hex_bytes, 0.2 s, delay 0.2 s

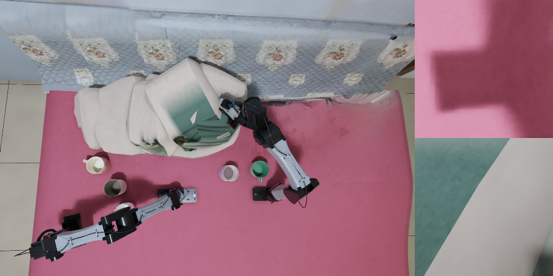R 134 911 261, -71 53 46, 48 -10 87, 0. L -485 1134 -243, -8 99 8, -22 -10 97, 92. Camera 1220, 9 98 15, 100 -9 0

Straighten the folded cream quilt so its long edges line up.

8539167246E783780FFFF800800800800800800004
